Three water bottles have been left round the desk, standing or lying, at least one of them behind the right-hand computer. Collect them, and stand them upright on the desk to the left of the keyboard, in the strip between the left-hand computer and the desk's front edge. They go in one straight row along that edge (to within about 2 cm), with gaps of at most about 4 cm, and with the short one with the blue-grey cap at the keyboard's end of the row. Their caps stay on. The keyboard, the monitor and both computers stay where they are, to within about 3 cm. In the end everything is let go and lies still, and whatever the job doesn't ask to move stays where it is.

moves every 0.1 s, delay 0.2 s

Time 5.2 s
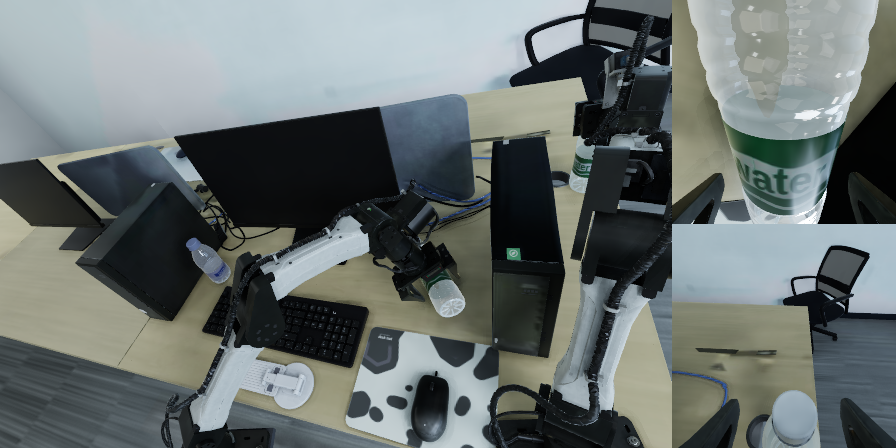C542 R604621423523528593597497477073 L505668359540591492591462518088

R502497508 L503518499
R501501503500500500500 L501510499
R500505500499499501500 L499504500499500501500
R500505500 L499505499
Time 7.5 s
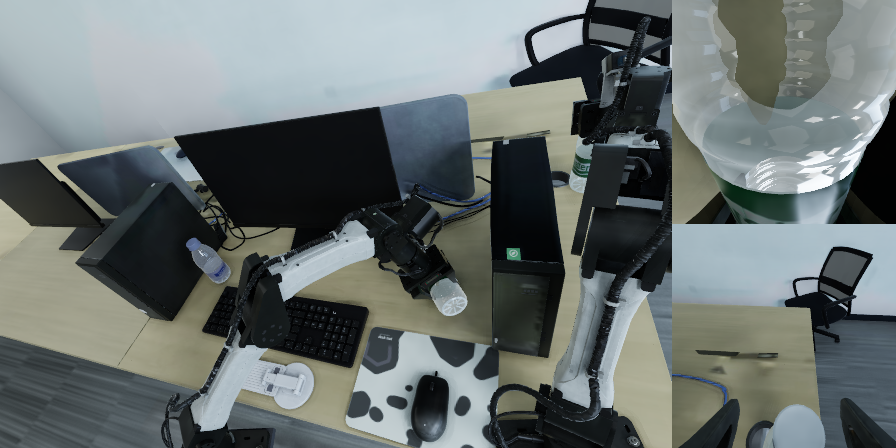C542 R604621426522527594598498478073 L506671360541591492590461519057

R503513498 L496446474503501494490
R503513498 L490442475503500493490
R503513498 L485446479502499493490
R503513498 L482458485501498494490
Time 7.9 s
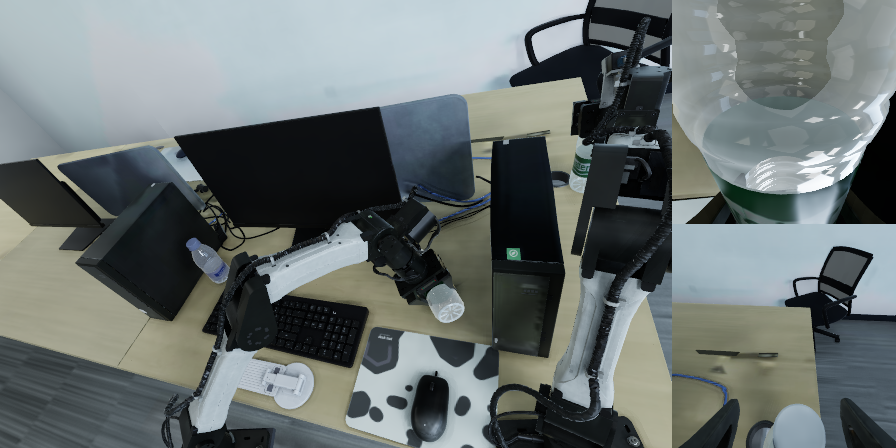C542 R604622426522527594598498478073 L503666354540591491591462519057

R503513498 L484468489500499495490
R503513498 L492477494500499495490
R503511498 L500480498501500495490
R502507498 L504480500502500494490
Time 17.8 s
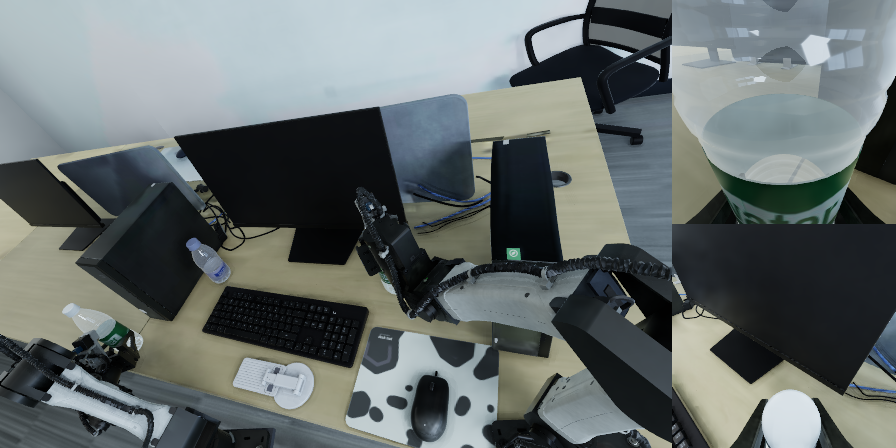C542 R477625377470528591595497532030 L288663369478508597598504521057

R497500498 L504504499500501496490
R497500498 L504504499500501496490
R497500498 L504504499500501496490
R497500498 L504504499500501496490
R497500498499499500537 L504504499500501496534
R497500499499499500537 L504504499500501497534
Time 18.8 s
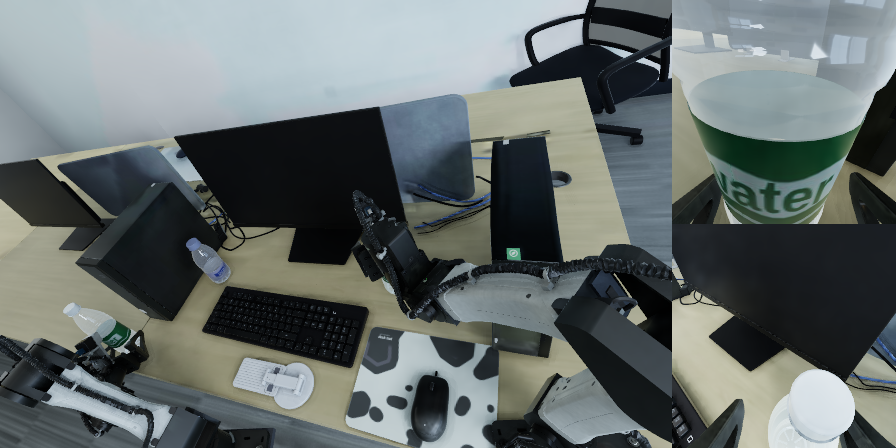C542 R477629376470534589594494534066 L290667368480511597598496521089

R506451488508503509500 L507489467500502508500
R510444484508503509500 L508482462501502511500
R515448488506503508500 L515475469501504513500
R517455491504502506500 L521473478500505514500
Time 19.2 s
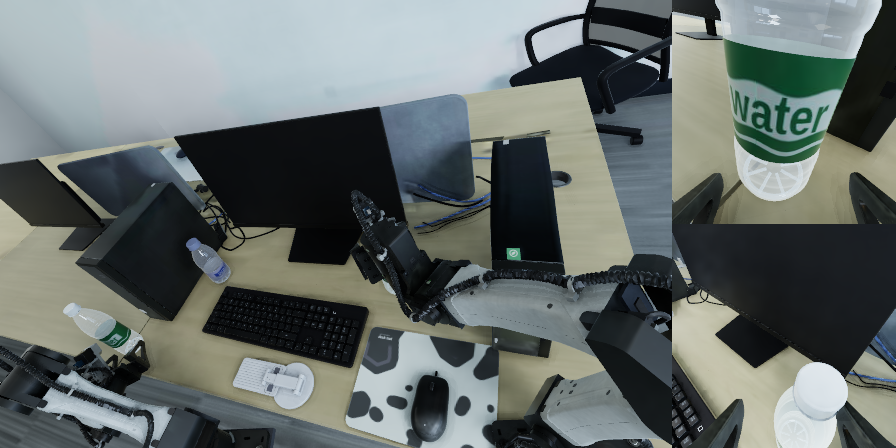C542 R477625371468533589593494536066 L292670360479514597597489523089

R523464500501502503500 L533474495496506512500
R527469505500503500500 L540476506493505510500
R536468510499504500500 L551476519491506508500
R541466510498504499500 L559479529489508507500
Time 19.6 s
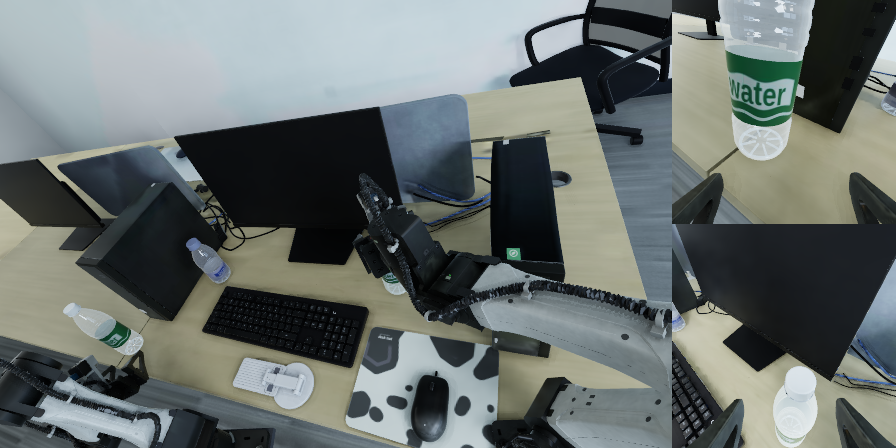C542 R482614367468532589593496536066 L301665351480515597597489522089

R547463505497504499500 L561481537488509504500
R549460499497504499500 L558482540487508502500
R548466493496503499500 L551479544487508502500
R547472490495503498500 L548476546487507503500
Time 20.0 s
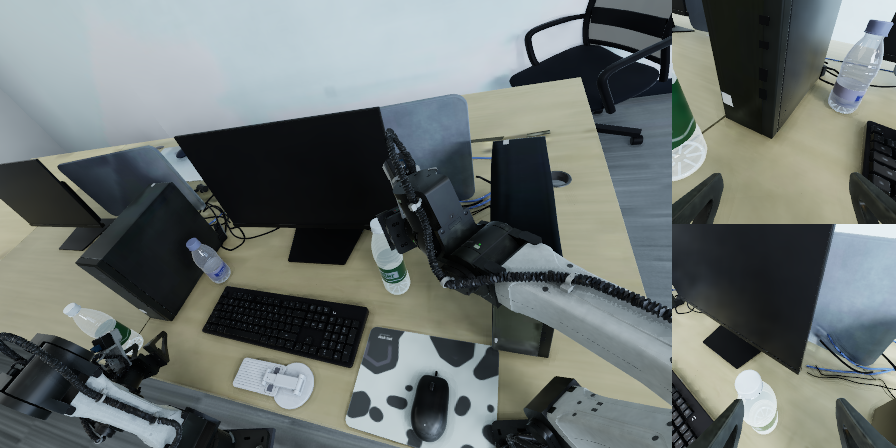C542 R497606369475539589596496529066 L324658360492523597599491510089

R541483489494503498500 L548475544487507503500
R535490489494502498500 L547470543487506504500
R528494490496501499500 L548465539488506506500
R523494492498501499500 L551462534488506506500
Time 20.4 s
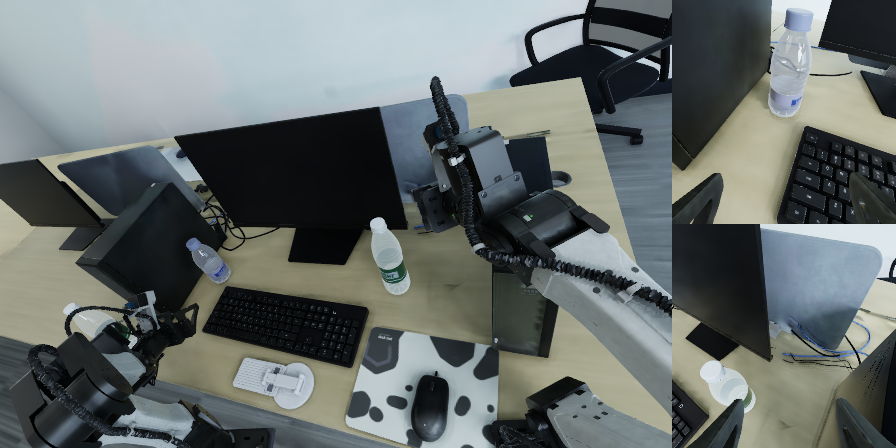C542 R513600366482547587597497522066 L347652373510536593599490494089

R513490496 L554461527489505507500
R505486501504499501500 L556458524490505507500
R501488506505500501500 L558460519490504508500
R501492510504502501500 L558460517490504508500
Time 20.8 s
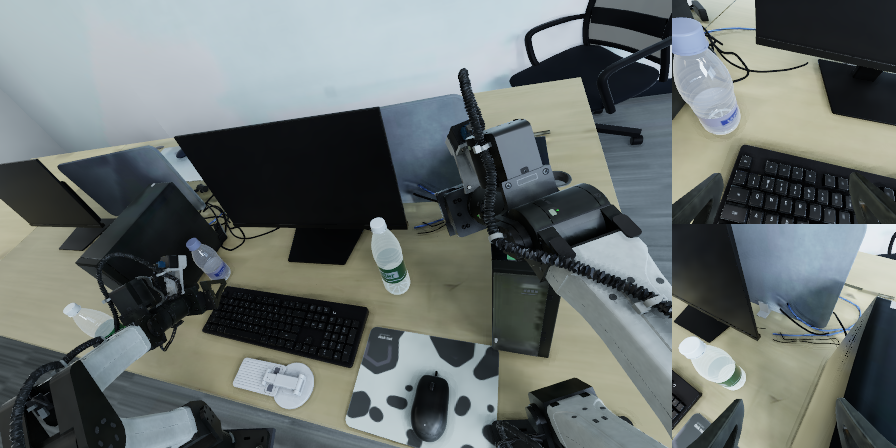C542 R520603361485555582598497520066 L371645382523550583597490479089

R501490511505502501500 L558458512492504508500
R502489511506502501500 L559457509494503508500
R502488512506502501500 L560458504495503508500
R502487512507502501500 L562458501496503508500
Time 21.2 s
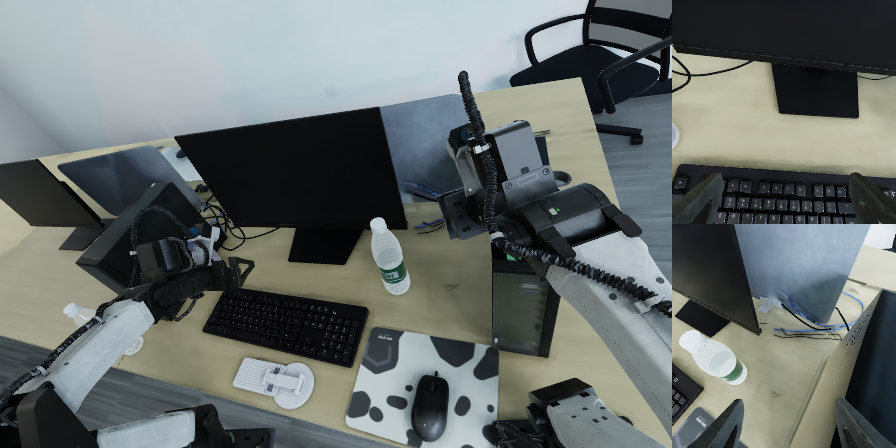C542 R520605360484557581598498521066 L395635383531563571594491467089

R502487511507502501500 L561456497498502508500
R502487511507502501500 L562455495499501508500
R502487511507502501500 L562455491500500508500
R502487511507502501500 L562455489501500507500
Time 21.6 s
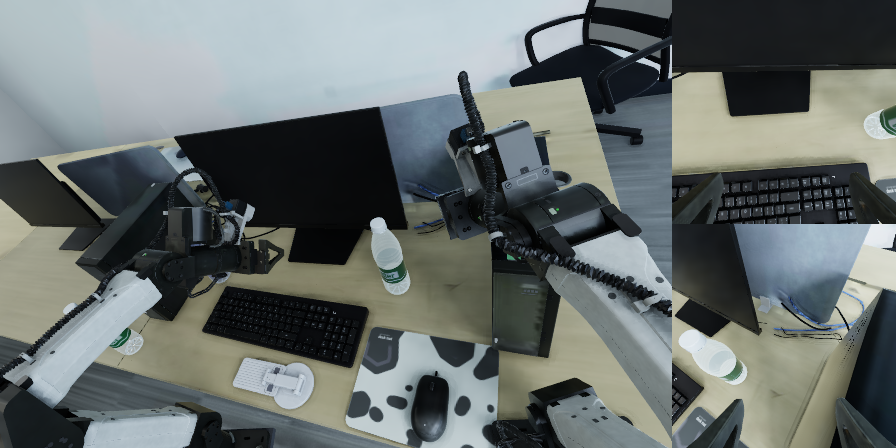C542 R520605360484557580598498521066 L420626378535572560590493456089

R502487511507502501500 L561457485502500506500
R501487511507502501500 L561459482503499506500
R501488511506502501500 L559462482504499506500
R501489509506502501500 L556466484505498505500
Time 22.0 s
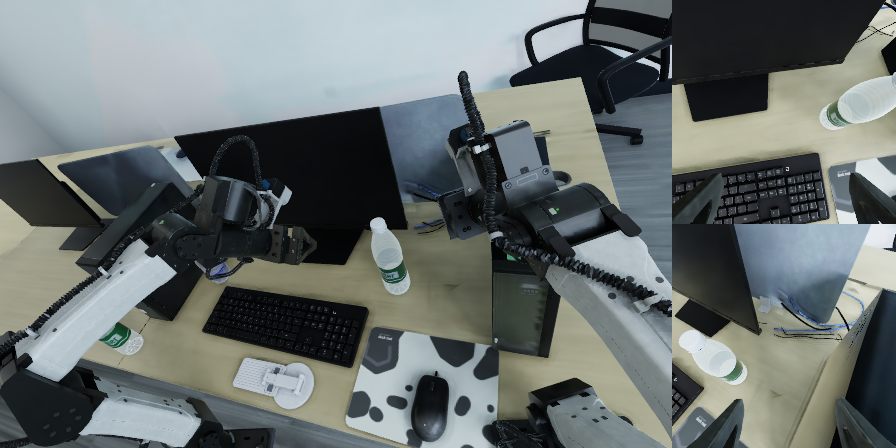C542 R520604361484557581598498521066 L443616369535577553586496449089

R501490508505502501500 L548474490505497504500
R501490507505502501500 L543480495505497503500
R501490507505502501500 L536492506506498502500
R502490507505502501500 L532501514506499500500
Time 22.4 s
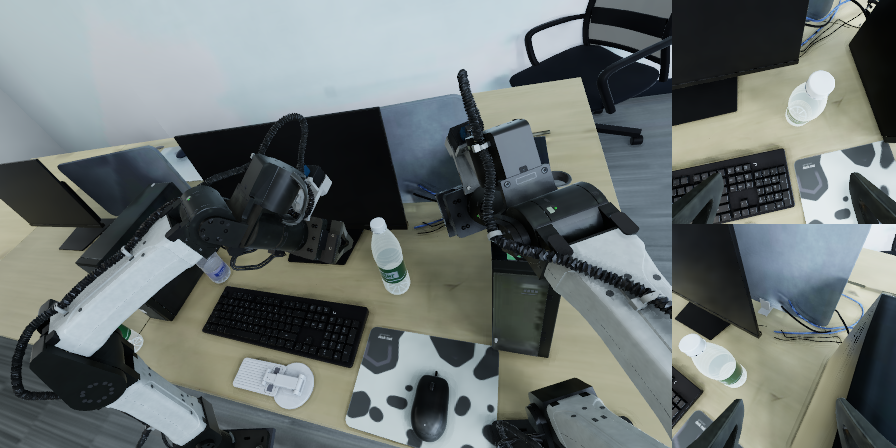C542 R520604362484556581598498521066 L462610360532581550584500445089

R502490507505502501500 L524506521506499499500
R501490507505501501500 L522505525508499497500
R501490507505501501500 L519495523509500495500
R501490507505501501500 L518489519510500494500
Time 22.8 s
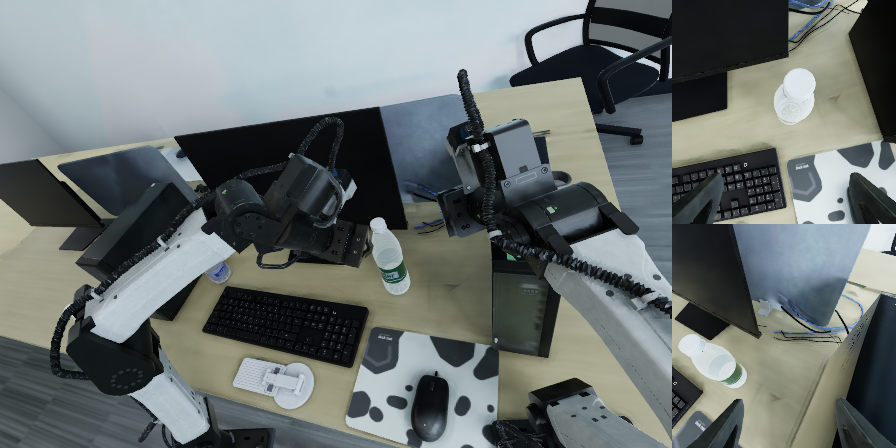C542 R520604362484556581598498521066 L468615359527584547583504445089

R501491506505501501500 L514486517509499494500
R501490506505501501500 L511484515509499494500
R501492506504501501500 L511484515509499494500
R501493505503501501500 L511485515509499494500
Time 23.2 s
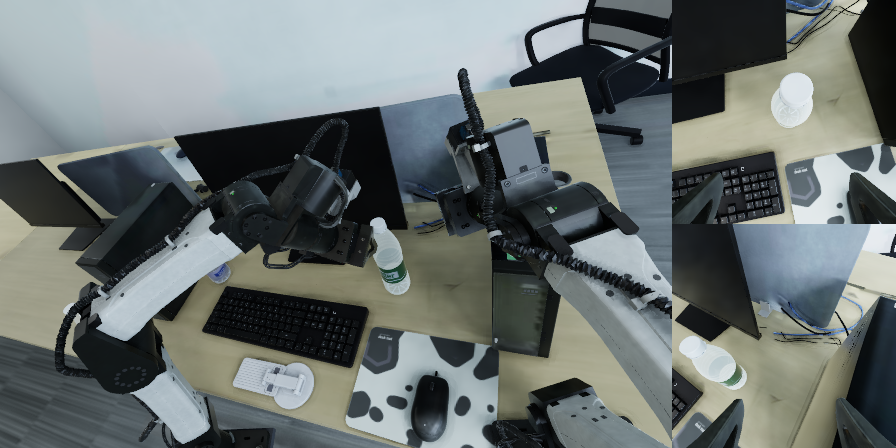C542 R520603362484555582598498521066 L469616360528583548584503445089

R502494504503501501500 L511484515509499494500
R502494504503501500500 L511484515509499494500
R501494504503501500500 L511483515509499494500
R501494504503501500500 L511483515509499494500
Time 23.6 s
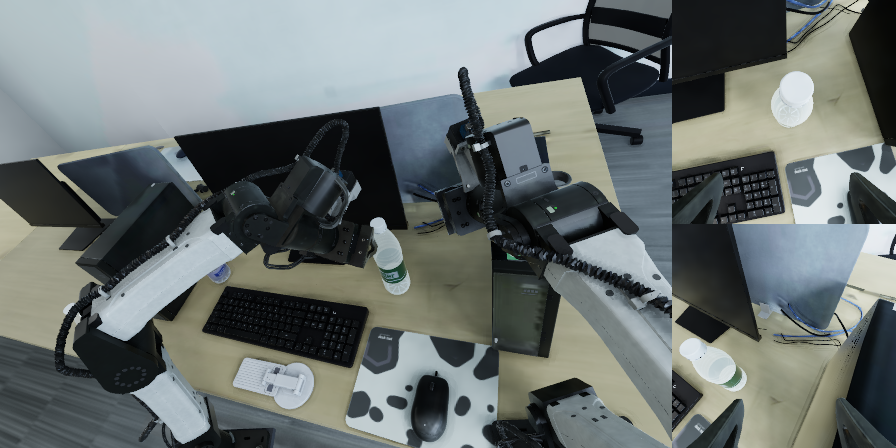C542 R520603362484555582598498520066 L469616360528583548584503445089

R501494504503501501500 L511483515509499494500
R501494504503501501500 L511483515509499494500
R501494504503501501500 L511483515509499494500
R501494504503501500500 L511484514508499494500
R501494504503501500500 L509486512507499495500
R501495503 L508488509505500496500
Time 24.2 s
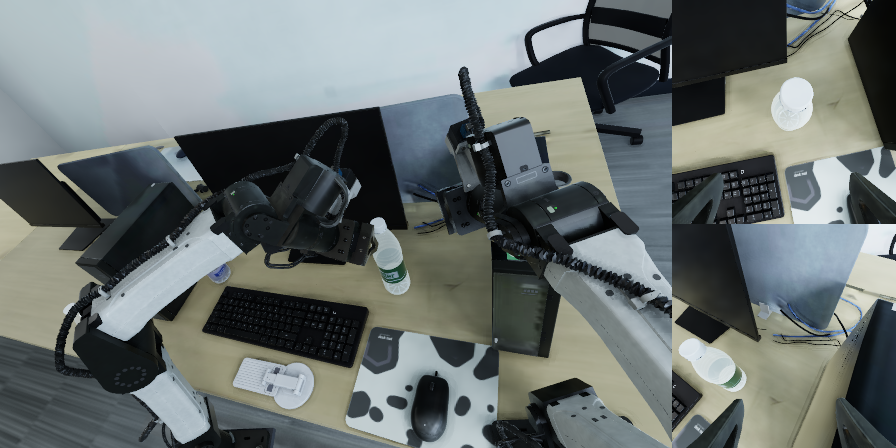C542 R520603362484554582598498520066 L470615361529582549584503446089

R501496503 L507490507504500497500
R501496503 L506490506504501497500
R501496503 L506490506504501497500
R501496503 L506491505504501497500
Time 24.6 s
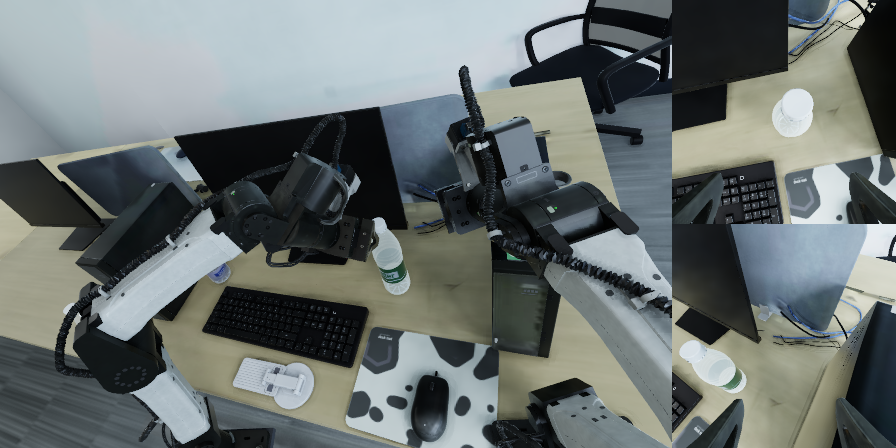C542 R520603363484554583598498520066 L471615362530580551585503447089

R501496503 L506491505503501497500
R501497502 L506491504503501498500
R501497501 L505492504503501498500
R500498501 L505492504503501498500
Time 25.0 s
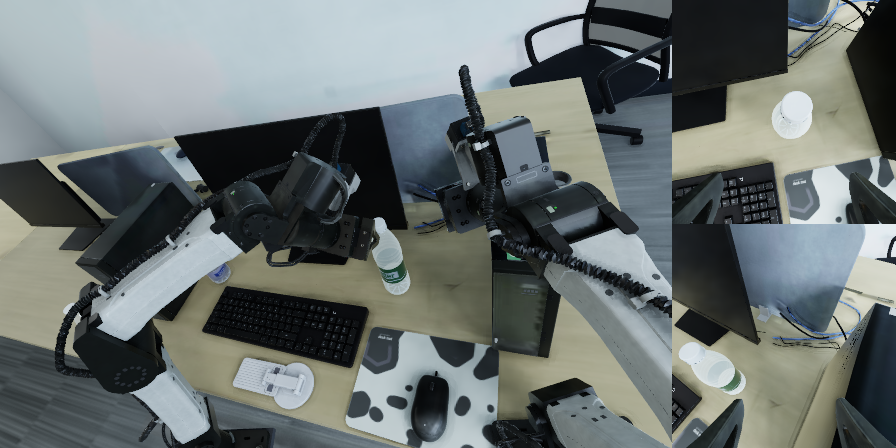C542 R520602363485553583598497520066 L471614363530580552585503447089

L505492504503501498500
L505492504503501498500
L505492504503501498500
L505492504503501498500
L505493503503501498500
L504495502
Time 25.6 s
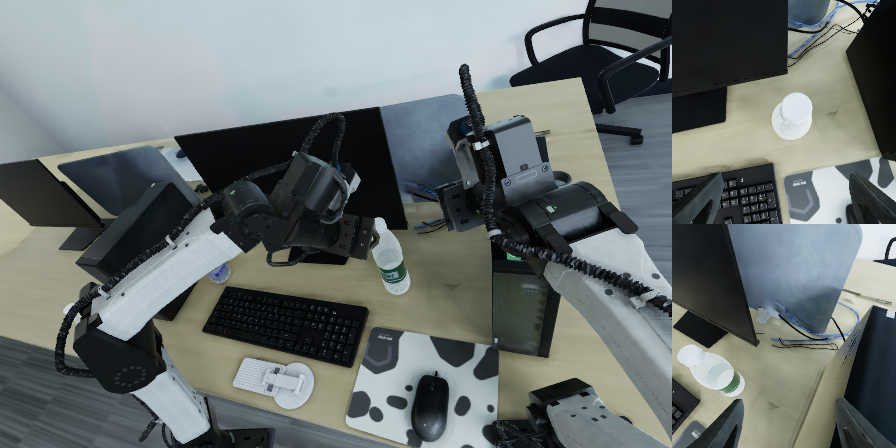C542 R520602363485553584598497519066 L471614363531579552585502447089

L502498501
hold
hold
hold
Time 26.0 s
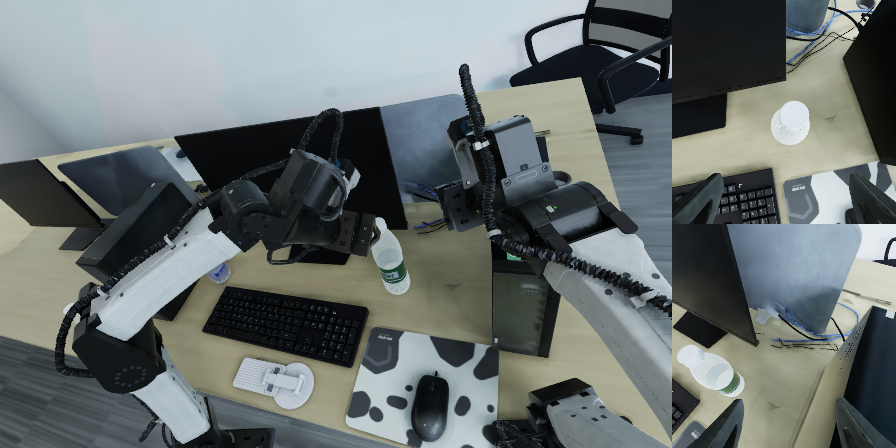C542 R520602363485553584598497519066 L472612364532578554584502446089

L514505510500502499483
L527511521501503499483
L532521529500503499490
L528532528
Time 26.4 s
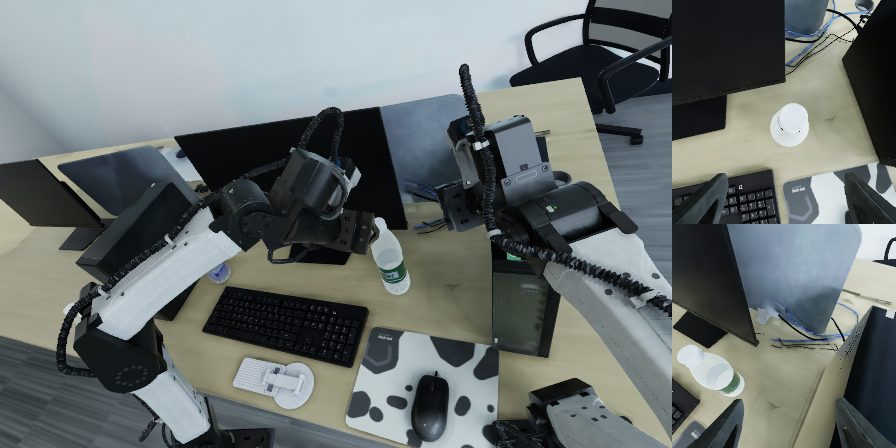C542 R520602363485553584598497519066 L474612365533577554584502446078

L519535521498503501500
L516531516498503499500
L514525510498503498500
L511526507497503500500
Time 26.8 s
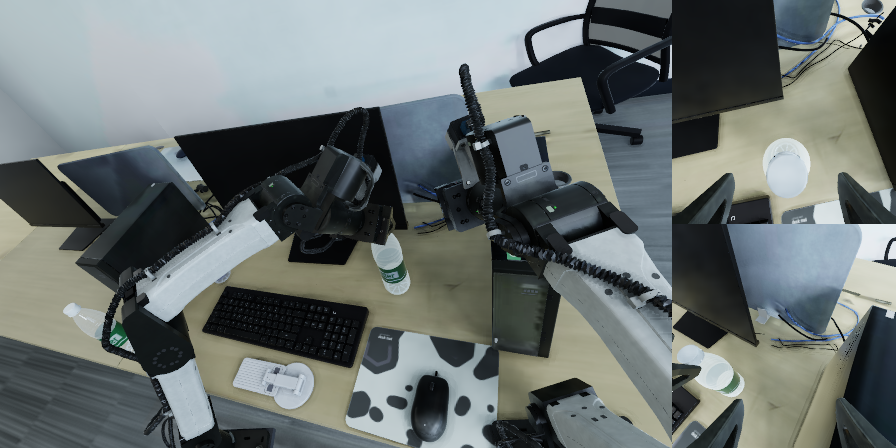C542 R520602363485553584598497519066 L481620374532577556584504446073

L508526502496503501500
L505523499495503502500
L500517495495501501500
L496514492495499501500
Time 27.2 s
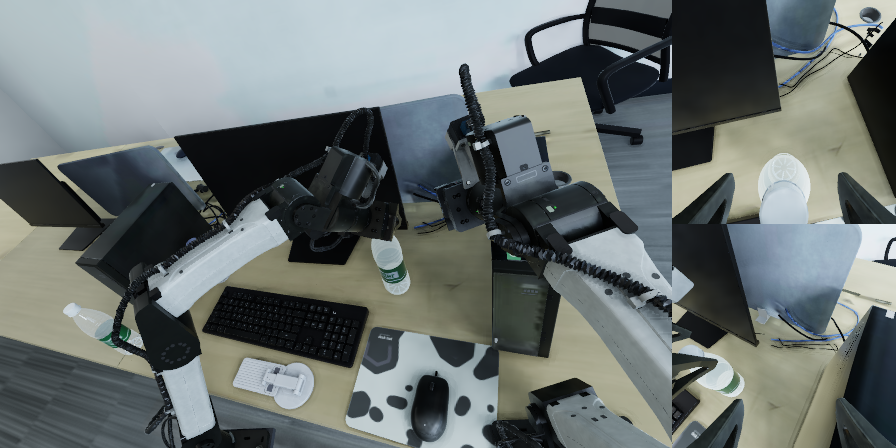C542 R520602363485553584598497519066 L484622378534575557584504446073

L496514492495499501500
L496513492495499501500
L497511493496499501500
L497510493496499500500
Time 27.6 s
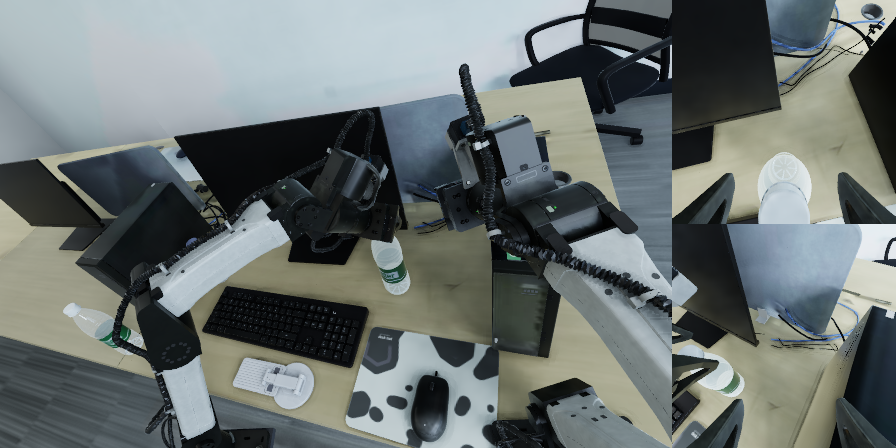C542 R520602363485553584598497519066 L483623378533576556584504446073

L497510493496499501500
L497510493496499501500
L497510493496499500500
L497510493496499500500
L497510493496499501500
L497509493496499500500
L497509493496500500500
L497509493496500500500
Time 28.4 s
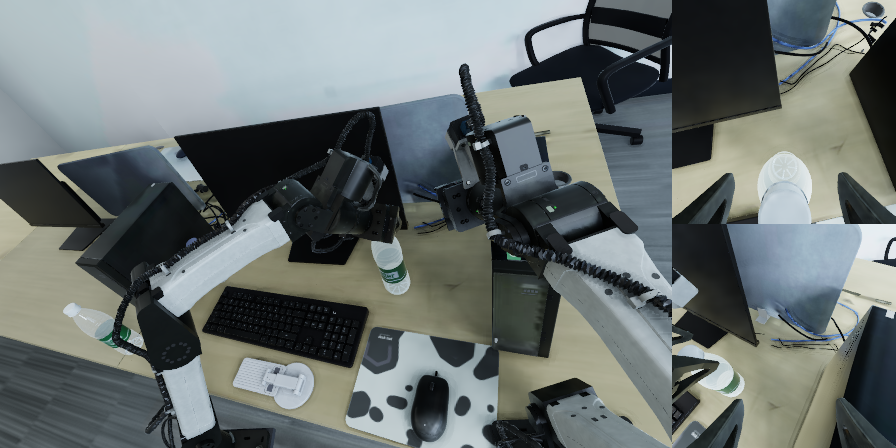C542 R520602363485553584598497519066 L483624377533576556584504446073

L497509493496500500500
L498508494496500500500
L498507494496500500500
L498505494497500500500
L498505494497500500500
L498505494497500500500
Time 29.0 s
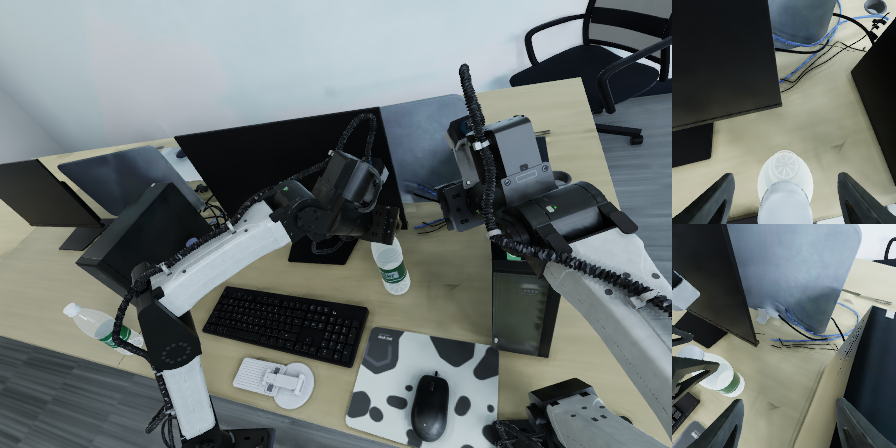C542 R520602363485553584598497519066 L483625377532577556584504446073

L498505494497500500500
L498505494497500500500
L499504494497500499500
L499501495
L500498496
L500495497
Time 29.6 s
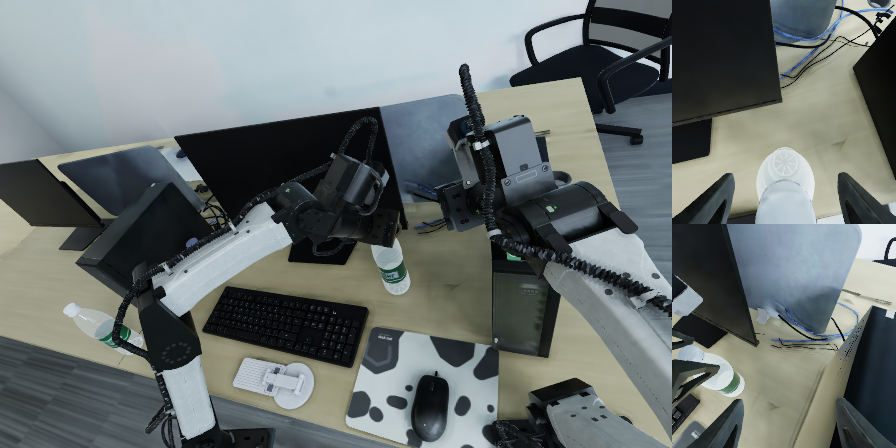C542 R520602363485553584598497519066 L483627377531578554584504446073

L500494498
L500495498
L500494498
L500494498
L500494498
L500494498
L500494498500500499460
L500494498500500499460
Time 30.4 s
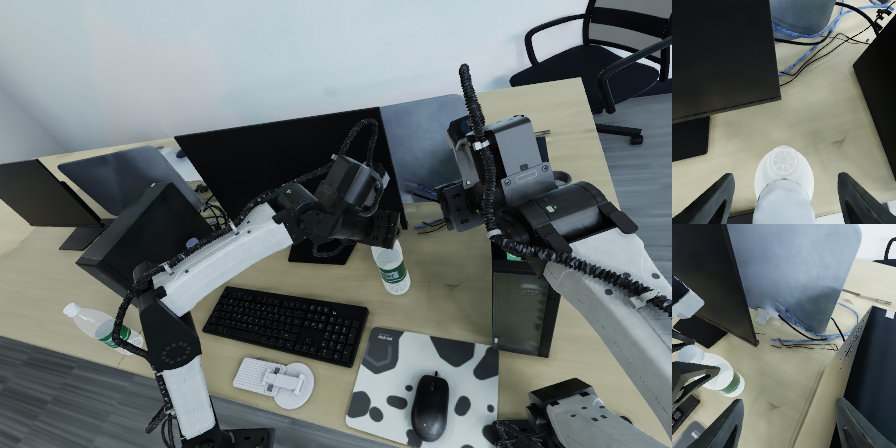C542 R520602363485552584598497519066 L483627376531578554584503446073

L499494498500500499460
L499494499500500499467
L499494499500500499471
L499494498500500499471
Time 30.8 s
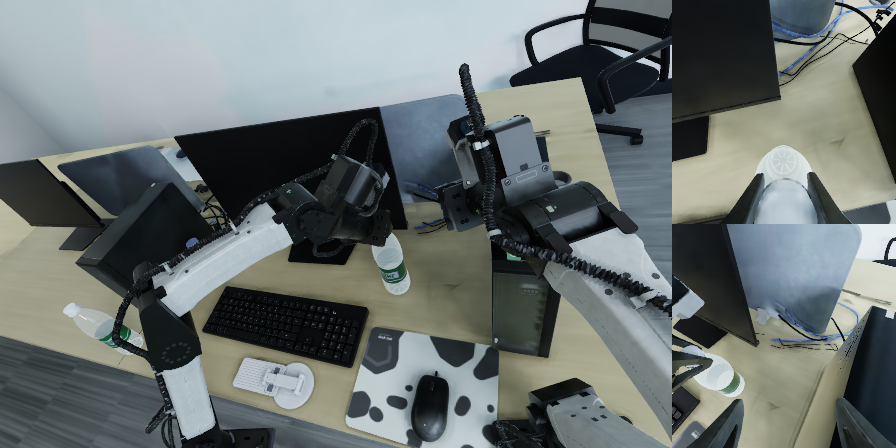C542 R520602363485552584598497519066 L483627376531578554584503446030

L499494498500500499471
L499495498
L500495499
L502472501504501496490
L505450504507501493490
L503440504507501494490
L502434506507500494490
L495445504505500495490
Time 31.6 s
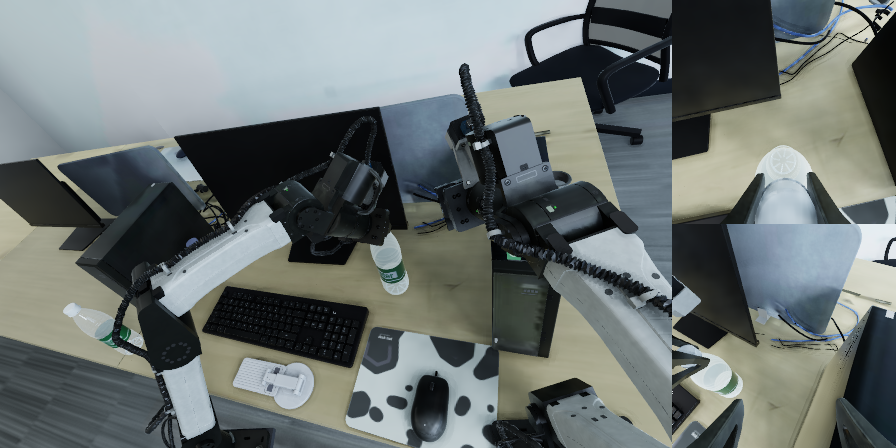C542 R520602363485552584598497519066 L482623376532578554584502446030

L487463502
L476483502499498503490
L469488504499498504490
L471488505501497502490
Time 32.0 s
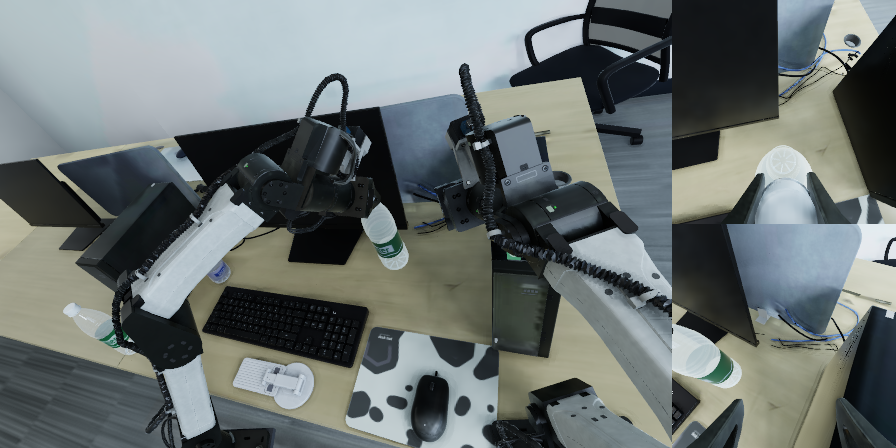C542 R520602363485552584598497519066 L481606376537573557585498447030

L474483504502498500490
L482479500504500498490
L490476499505501497490
L495477499506501496490
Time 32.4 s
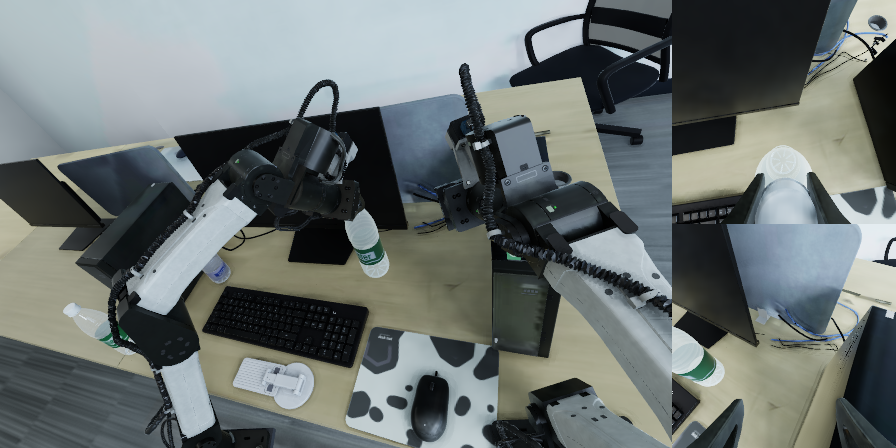C542 R520602363485552584598497519066 L473609378530578555587501450030

L498478501506501496490
L499480501505501497490
L499478501506501496490
L501491502503500498490
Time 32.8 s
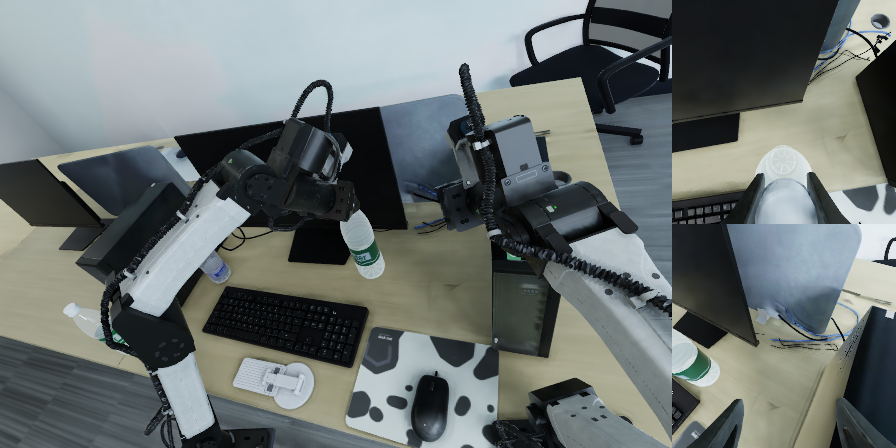C542 R520602363485552584598497519066 L471608377530578554587501451030

L503504503500499501490
L503504503
L502503503
L503502505
L504501505
L505501505
